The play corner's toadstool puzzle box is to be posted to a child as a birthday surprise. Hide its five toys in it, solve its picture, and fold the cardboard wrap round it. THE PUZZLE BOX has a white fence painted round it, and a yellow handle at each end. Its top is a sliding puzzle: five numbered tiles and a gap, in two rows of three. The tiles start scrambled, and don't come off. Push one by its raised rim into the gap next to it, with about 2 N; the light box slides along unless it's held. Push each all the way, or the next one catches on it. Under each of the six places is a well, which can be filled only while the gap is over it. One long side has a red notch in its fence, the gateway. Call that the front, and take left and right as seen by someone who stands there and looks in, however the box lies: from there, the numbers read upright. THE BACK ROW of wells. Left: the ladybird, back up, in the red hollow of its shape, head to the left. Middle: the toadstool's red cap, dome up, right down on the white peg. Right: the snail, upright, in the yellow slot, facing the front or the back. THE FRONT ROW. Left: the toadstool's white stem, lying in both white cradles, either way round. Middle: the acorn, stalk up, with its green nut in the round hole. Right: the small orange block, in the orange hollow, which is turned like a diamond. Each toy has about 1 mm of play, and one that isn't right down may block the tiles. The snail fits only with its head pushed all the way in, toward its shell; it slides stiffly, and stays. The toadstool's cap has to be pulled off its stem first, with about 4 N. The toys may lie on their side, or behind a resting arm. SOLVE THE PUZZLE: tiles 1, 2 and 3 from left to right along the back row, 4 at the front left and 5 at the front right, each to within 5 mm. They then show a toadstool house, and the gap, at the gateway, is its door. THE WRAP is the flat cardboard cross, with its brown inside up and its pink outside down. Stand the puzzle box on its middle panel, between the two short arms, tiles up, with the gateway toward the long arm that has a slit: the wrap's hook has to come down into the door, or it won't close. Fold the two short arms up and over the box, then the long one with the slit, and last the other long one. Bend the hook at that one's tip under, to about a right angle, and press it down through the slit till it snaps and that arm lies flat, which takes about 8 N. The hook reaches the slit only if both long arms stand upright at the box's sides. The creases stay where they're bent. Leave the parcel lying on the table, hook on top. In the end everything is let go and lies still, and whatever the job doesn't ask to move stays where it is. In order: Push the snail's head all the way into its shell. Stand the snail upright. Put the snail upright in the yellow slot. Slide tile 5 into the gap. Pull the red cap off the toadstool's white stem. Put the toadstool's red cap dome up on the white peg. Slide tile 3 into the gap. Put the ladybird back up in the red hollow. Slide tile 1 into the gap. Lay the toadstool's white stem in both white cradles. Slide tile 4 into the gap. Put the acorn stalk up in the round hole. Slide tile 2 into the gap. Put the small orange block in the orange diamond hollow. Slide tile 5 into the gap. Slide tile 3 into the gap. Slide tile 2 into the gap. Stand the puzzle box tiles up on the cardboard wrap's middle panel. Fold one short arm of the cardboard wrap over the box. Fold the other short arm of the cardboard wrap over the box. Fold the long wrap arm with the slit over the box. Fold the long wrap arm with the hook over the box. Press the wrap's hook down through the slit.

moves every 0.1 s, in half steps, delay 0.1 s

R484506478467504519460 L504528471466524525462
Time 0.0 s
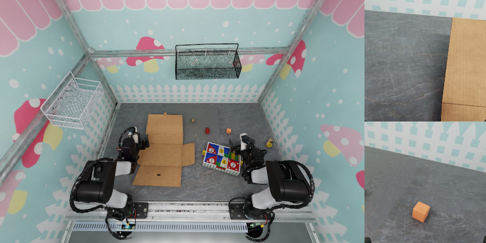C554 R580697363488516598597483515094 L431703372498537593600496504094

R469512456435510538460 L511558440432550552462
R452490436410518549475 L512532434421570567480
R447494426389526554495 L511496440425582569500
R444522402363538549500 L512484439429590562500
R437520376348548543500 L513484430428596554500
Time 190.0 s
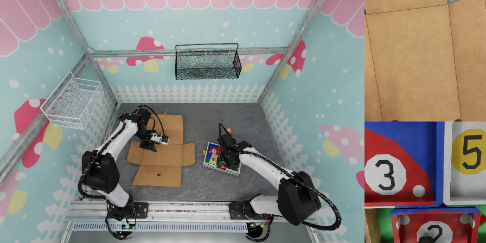C554 R558710329506598516595500468000 L463691345536593494481501402045

R438534492485496508500
R451536490486496509500
R453536491486496509500
R452534492489496512500
R448532495491494518500
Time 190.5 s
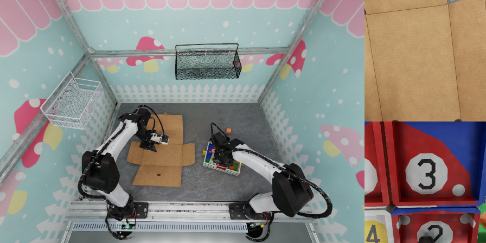C554 R553710331508598516595497469000 L463691345536593494481501402045

R452534492491494518500
R456534493489494517500
R472528489491496509500
R489522487490498502500
R489510494495498502500
R490498502499500502500
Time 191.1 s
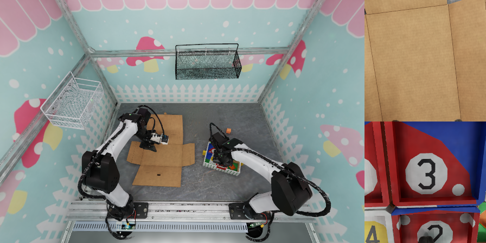C554 R553710331509598516595496468000 L463691345536593494481501402045

R489482499496498503500
R491464495
R517444482500496500500
R540432467507494499500
R552428462512496502500
R559434461513498500500
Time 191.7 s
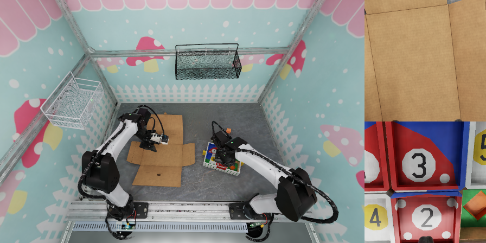C554 R557701328507598520595500468000 L463691345536593494481501402045

R540466472505498498500
R522490480498496495500
R507504488496494495500
R504506493495494497500
R501504494496494498500
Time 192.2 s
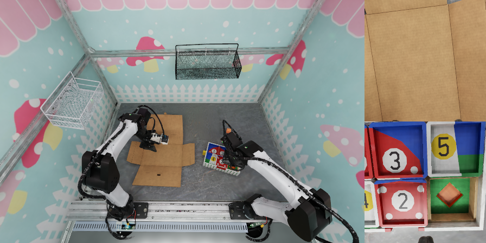C554 R562696325508597524595501467000 L463691345536593494481501402045

R500504496
R500504496
R500504496
R500504496
R500504496
R500502496
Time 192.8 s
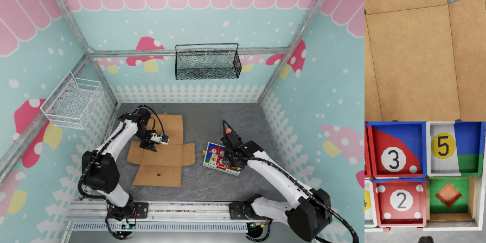C554 R562696325508597524595500469000 L463691345536593494481501402045

hold
hold
hold
R504502536497532510540
R509506573495562518540
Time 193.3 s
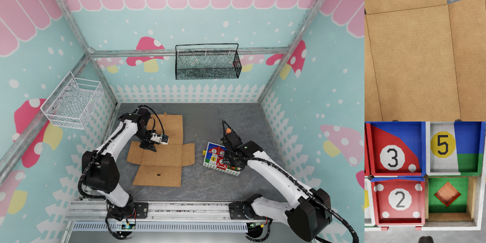C554 R562697325509597522595499468016 L463691345536593494481501402045

R517504613492590523531
R512496638498604526509
R510490646499610527505
R513494641497612523500
R515496628490614522500
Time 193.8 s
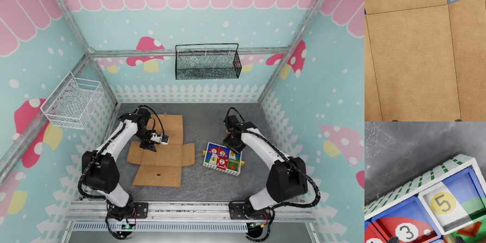C554 R569699351509599510558503418048 L463691345536593494481501402045

R517498620487614520500
R518498611482614517500
R519498605481612515500
R516498606488592514500
R514500605497572514500
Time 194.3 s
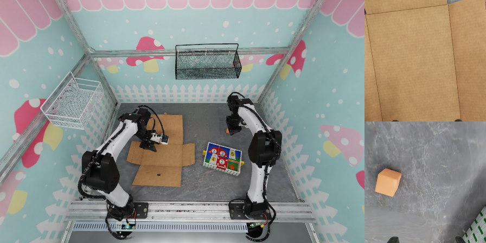C554 R574700381504600502495502400048 L463691345536593494481501402045

R505500559497546510500
R498500512494526508500
R493500476486514506500
R491498479491508504500
R491496491495506504500
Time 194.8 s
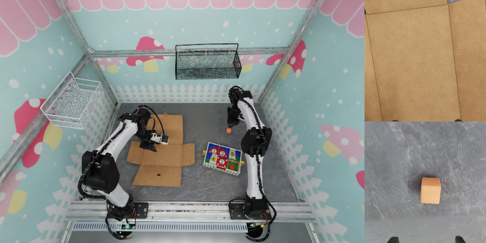C554 R576700389502600502477502403048 L463691345536593494481501402045

R492500494495504504500
R492500494495504504500
R491500495
R492502498
R492504498
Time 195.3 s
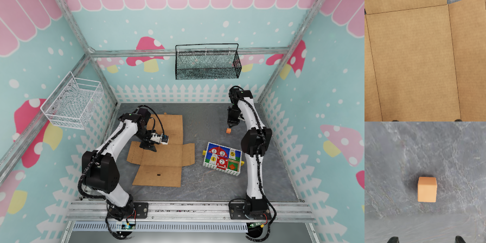C554 R576700389501600501477501403048 L463691345536593494481501402045

R492504498
R492504498
R492504498
R492504498
R492504498
R492504498
R492504498
R492504498
R492504498
R494504499
R496502500
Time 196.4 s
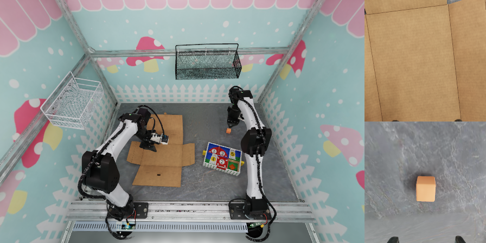C554 R575700389500600500476500403048 L463691345536593494481501402045

hold
hold
hold
hold
R500526513506504501500
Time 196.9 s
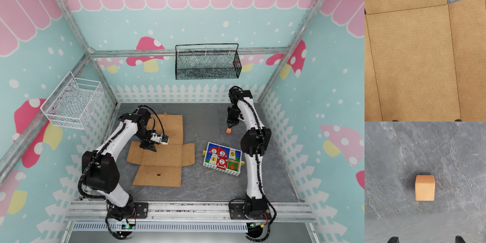C554 R575700389500600500475500403048 L463691345536593494481501402045

R503550524511506501500
R505558530513506500500
R505536530518506500500
R506512531521504500500
R506504519516504500500
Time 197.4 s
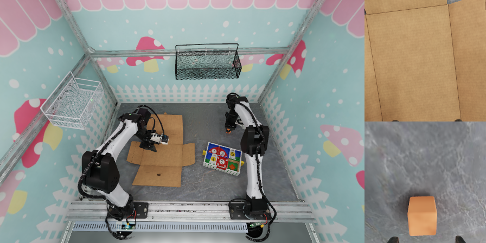C554 R575716389500600496473496404048 L463691345536593494481501402045

R508492515516502500500
R507486513513502500500
R506482510512502499500
R507480508512502499500
R507482504509502500500
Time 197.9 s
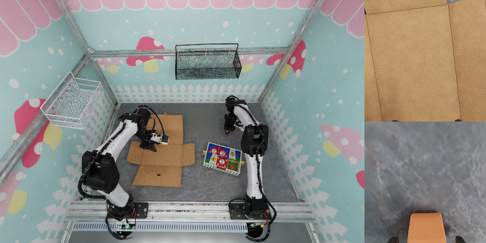C554 R575720389500600497472497404048 L463691345536593494481501402045

R506484501509500500500
R507482504509500500500
R505480503509500500500
R505482503507500499500
R506482501507500499500
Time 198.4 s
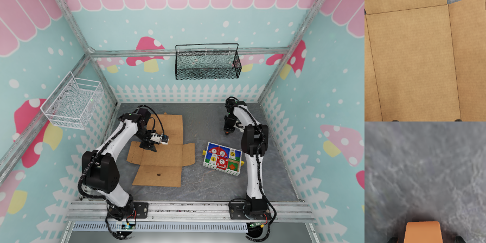C554 R575722389500600497472497404048 L463691345536593494481501402045

R505482503507500499500
R506482501507500499500
R505482503507500499500
R505482503507500499500
R505482503
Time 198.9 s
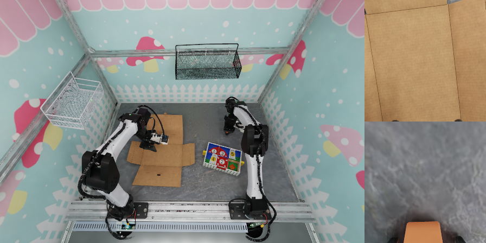C554 R575722389500600497472497404048 L463691345536593494481501402045

R505482503
R506482501
R505482503
R505482503
R505482503
R506482501
R506482501
R506482501
R505482503
R505482503
R505482503
R505482503
R506482501
R506482501
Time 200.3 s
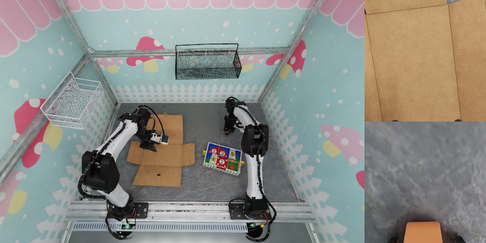C554 R575722389500600498472498404048 L463691345536593494481501402045

R505482503
R504482505
R504482505
R504482505
R504482505
R504482505
R504482505
R504482505
R503484504
R503488504
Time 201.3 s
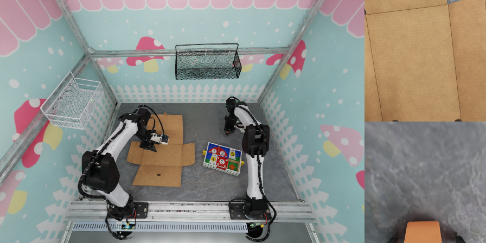C554 R576720389499600500471499404048 L463691345536593494481501402045

R502494501
hold
R500502500498500499495
R500502500498500499495
R500500500498500499490
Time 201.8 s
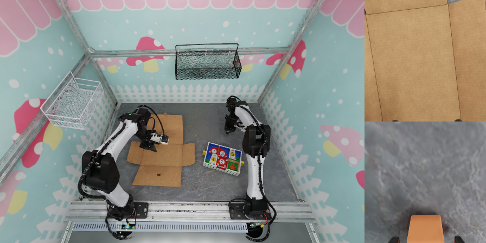C554 R576719389499600500471500404043 L463691345536593494481501402045

R500502500498500499490
R500502500498500499490
R500502500498500499490
R500502500498500499490
R500502500498500499490
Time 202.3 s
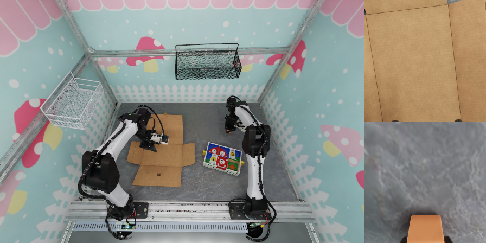C554 R576719389499600500471500404024 L463691345536593494481501402045

R500502500498500499490
R500502500498500499495
R501504498498500499495
R501506498498500499495
R501508498498500499505
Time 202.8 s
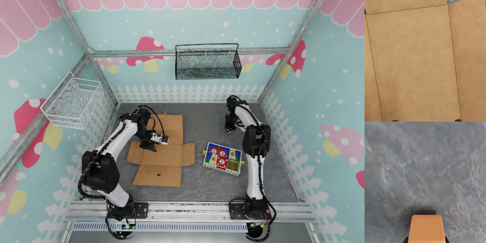C554 R576718389500600501471501404024 L463691345536593494481501402045

R501508498
R501508498
R501508498
R501508498
R501508498
R501508498
R501508498
R501508498
R501508498
R501508498
R501508498
R501506498
R501506498
R501506498
R501506498
R501508498
R501508498
R501506498
R499506497
R499506497
R499506497
R499506497
R499506497
R500470482493496501500
R501434464487492500500
R497388460496480500500
R494356460508468502500
R488372425514452503500
R483386396522442505500
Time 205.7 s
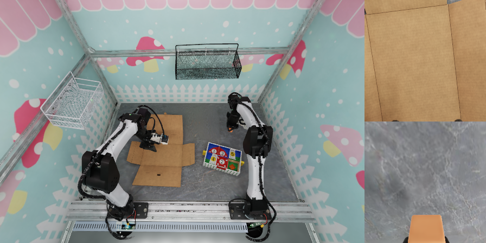C554 R576705383500600499482499402024 L463691345536593494481501402045

R478426359517438507500
R473456359516434508500
R467478362515434510500
R466488360512434511500
R470492366517438511500
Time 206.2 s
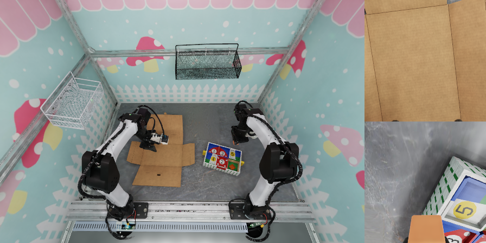C554 R574698348498600498517498402024 L463691345536593494481501402045

R469494375518440512500
R475516398515454510500
R477536420509464509500
R482532461507478508500
R484516492507486508500
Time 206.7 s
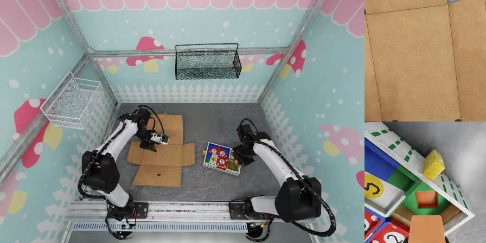C554 R572703323496600498542500409024 L463691345536593494481501402045

R484496514511492508500
R484490517511494508500
R485490510508494506500
R485492508507494508500
R486492506507496508500
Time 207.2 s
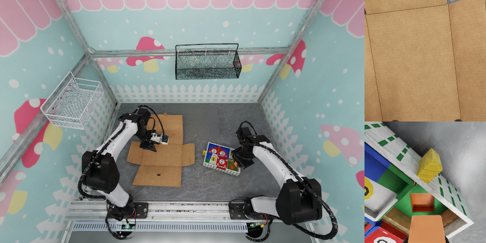C554 R572703324495600500544502410024 L463691345536593494481501402045

R487490507507496508500
R487492507505496507500
R488492505505496507500
R488492505506496506500
R487492507506496506500
R487490507506496506500
R487490507505496507500
R488492505506496506500
R487492507506496506500
R487492507506496506500
R487490507506496506500
R489490508506496506500
R489490508506498506500
R489490508508498506500
R489490508508498506500
R489490508508496506500
R490492506506496506500
R490492506506498506500
R486506513510496510500
R483518518513496514500
R482526520515496515500
R482514520513496514500
R485510519512496511500
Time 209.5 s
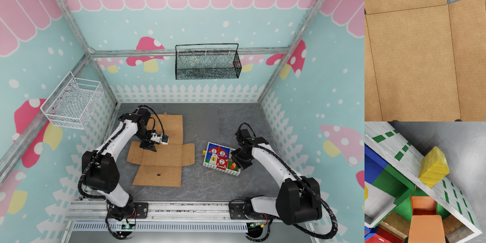C554 R571708325493600502545505411024 L463691345536593494481501402045

R487508516510498510500
R489512508506498510500
R490510506506498510500
R492508507506498510500
R491510504504498509500
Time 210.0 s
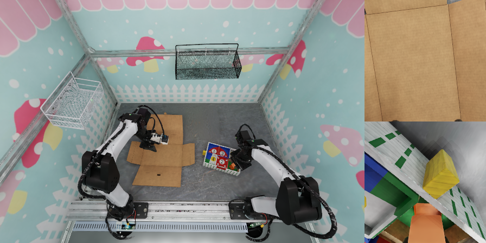C554 R571710325491600504544507411024 L463691345536593494481501402045

R492510502504498509500
R490508502502498508500
R491504504503498506500
R490500506505496507500
R490500506505496507500
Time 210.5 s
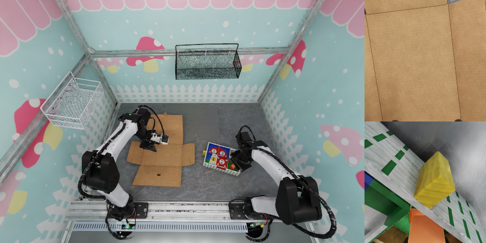C554 R571712325490599503544507410024 L463691345536593494481501402045

R490500506503496506500
R490498506503498506500
R490496506503498506500
R490496506503498506500
R490496506503498506500
R490498506503498506500
R490496506503498506500
R492498507503498506500
R492498507503498506500
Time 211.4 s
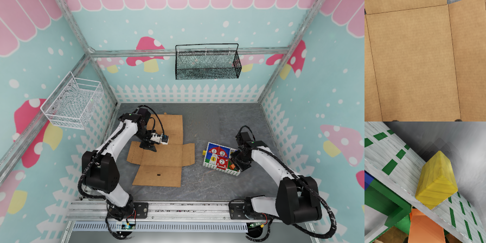C554 R570712325490599503544508411024 L463691345536593494481501402045

R493498505504498505500
R493498505504498505500
R493498505
R494498503
R494498503
R494498503
R494498503
R494498503
R494498503
R496498503
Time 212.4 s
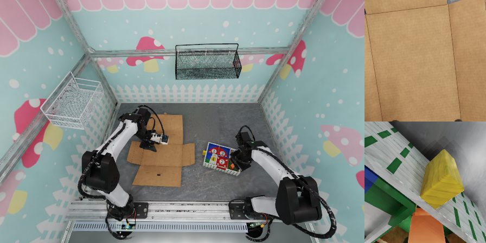C554 R570712325488599504544509411024 L463691345536593494481501402045

R498496504
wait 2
R499500502
R501502503
R499504502
R500504500
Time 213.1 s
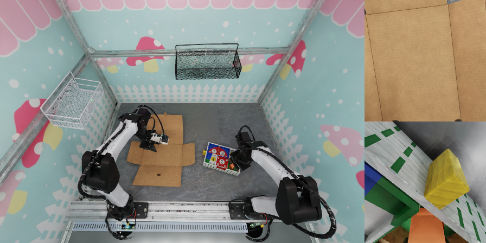C554 R570712325488599505545510411024 L463691345536593494481501402045

hold
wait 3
R503500499
R508502498
R510502498
R511500497
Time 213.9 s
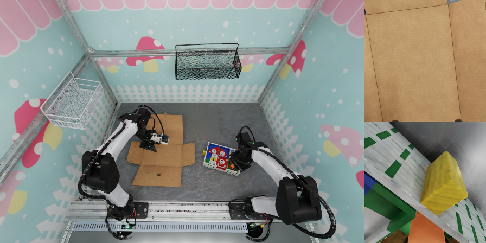C554 R570713325488599505544510411024 L463691345536593494481501402045

R507498499
R507498499
R505500498499500497500
R505502498498500495500
R503504499496502491500
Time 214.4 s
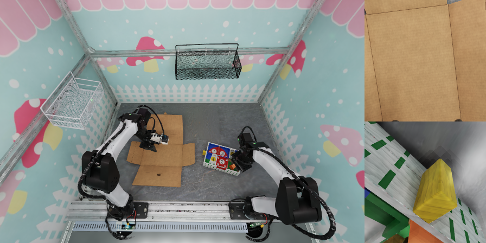C554 R571713325488599505544510411024 L463691345536593494481501402045

R504506497495502488500
R503506499493504483500
R502506501492504482500
R499504502492504482500
R497502505493504483500
R497502505493502487500
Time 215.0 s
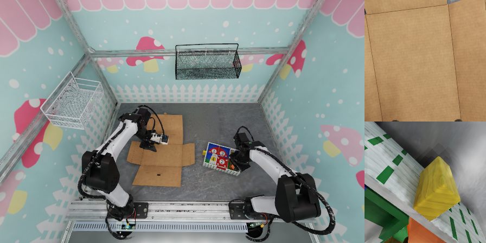C554 R571714325496600502546504411024 L463691345536593494481501402045

R494502506496502491500
R494500506496502495500
R497500505
R497500505
R497500505
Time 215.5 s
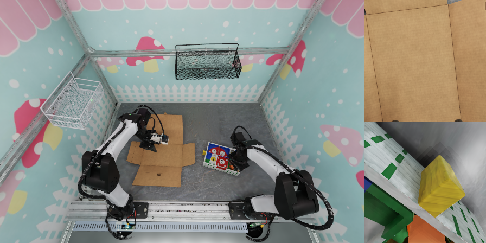C554 R571714325499600501546501411024 L463691345536593494481501402045

R497500505
R497500505
R497500505
R497500505
R497500505
R498500504
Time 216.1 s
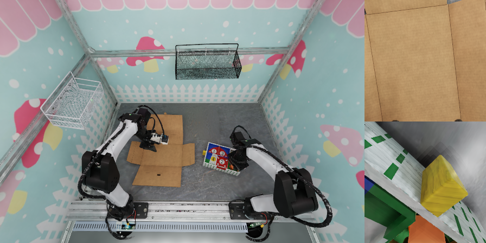C554 R570714325499600499545500411024 L463691345536593494481501402045

hold
R499500502501500498514
R499500502501500498507
hold
hold
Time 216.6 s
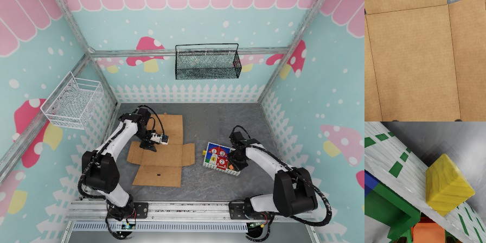C554 R570715325499600500546500411031 L463691345536593494481501402045

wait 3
R504498497
R504498493496500498500
R507480488495502497500
R511460483494504494500
R515434485500508484500
R518418487506510472500
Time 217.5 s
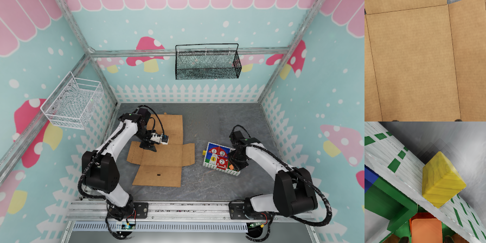C554 R570711325501600498544498410031 L463691345536593494481501402045

R498414487517504464500
R480418487523496460500
R489446487516498470500
R509470491509506480500
R526486494503512486500
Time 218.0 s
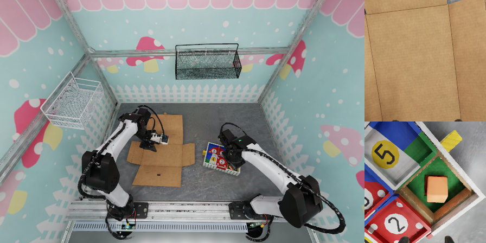C554 R564698325517598511549501413031 L463691345536593494481501402045

R523490494501508489500
R518492496501506494500
R514492499503504495500
R513492498
R513492498
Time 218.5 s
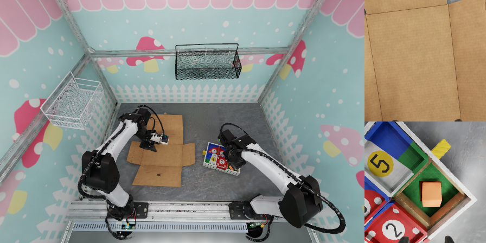C554 R566698324520597510546500411031 L463691345536593494481501402045

R513492498
R511492497
R511492497
R511492497
R511492497
R511492497
R510494498
R508494498
R505498498
